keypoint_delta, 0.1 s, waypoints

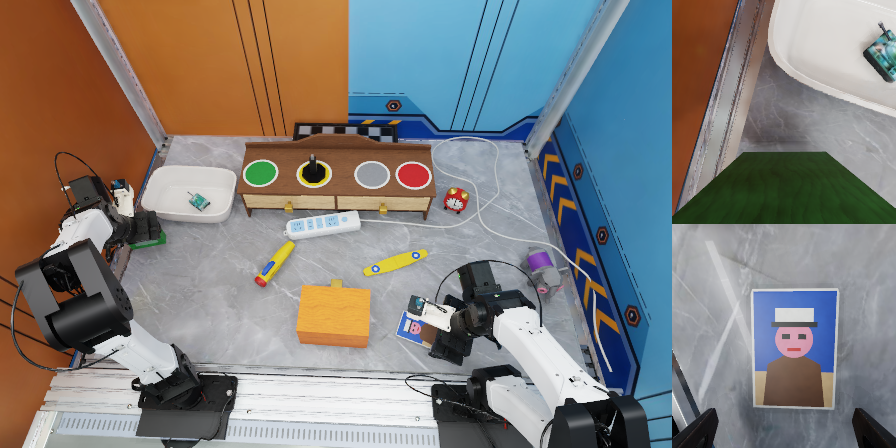R 212 871 262, -32 94 10, 37 3 93, 90. L -494 815 502, -11 88 46, 98 1 21, 85. Camera 905, -1 84 54, 100 2 0

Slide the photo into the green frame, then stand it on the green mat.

R499512502493501505499495513 L500500499461499493543500511
